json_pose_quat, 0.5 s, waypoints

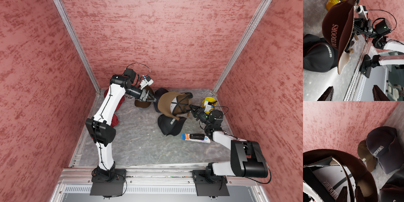R 389 -218 215, 81 58 -9, 7 -25 -97, 8. L 342 51 339, -6 -86 -51, -61 -37 70, 50. Camera -117 60 890, 63 -1 -77, 1 -100 1
{"right": {"position": [0.389, -0.218, 0.215], "rotation": [0.556, -0.693, 0.257, -0.380], "gripper": 0.008}, "left": {"position": [0.342, 0.051, 0.339], "rotation": [0.478, 0.816, -0.295, 0.135], "gripper": 0.050}}

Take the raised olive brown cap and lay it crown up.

{"right": {"position": [0.381, -0.213, 0.243], "rotation": [0.574, -0.675, 0.210, -0.413], "gripper": 0.000}, "left": {"position": [0.343, 0.050, 0.338], "rotation": [0.477, 0.818, -0.295, 0.133]}}
